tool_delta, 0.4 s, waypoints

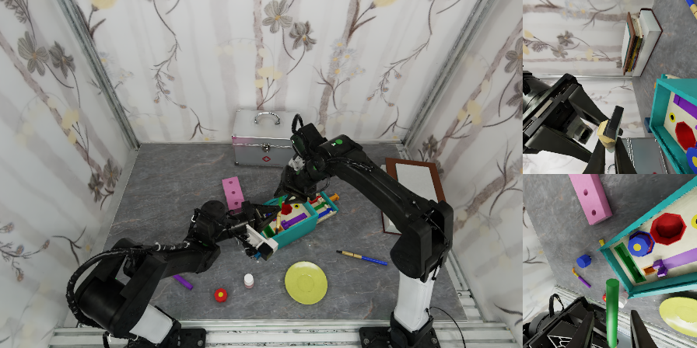R 59 670 457, -52 85 3, 84 52 -14, 35. L 39 676 415, 92 5 39, -4 100 -3, 10. Camera 881, 0 78 63, 100 0 0

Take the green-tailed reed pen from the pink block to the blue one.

R501500500500501500465 L500500500500500500490
